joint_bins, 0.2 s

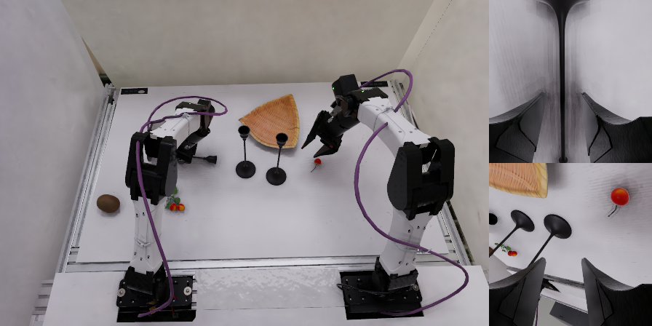R joints 9 116 97 -57 -21 41, 394 -151 116, 15 39 -91, -44 -80 -42, 45. L joints -15 134 104 -67 -39 -100, 433 279 25, 8 64 -77, 99 -11 0, 45. Camera -97 42 888, 50 2 -87, -1 -100 -2

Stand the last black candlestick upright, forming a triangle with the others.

121 135 133 137 115 118 133 128 128 128 128 128 128 132
